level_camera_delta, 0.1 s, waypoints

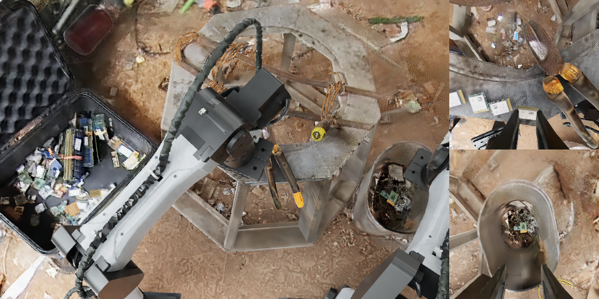R 410 856 305, 20 93 30, 83 0 -55, 38. L 35 717 286, 18 97 18, 89 -9 -44, 20. Camera 1096, 0 92 39, 100 0 0

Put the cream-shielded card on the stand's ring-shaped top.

R499500500500501501501 L499497499502500500497
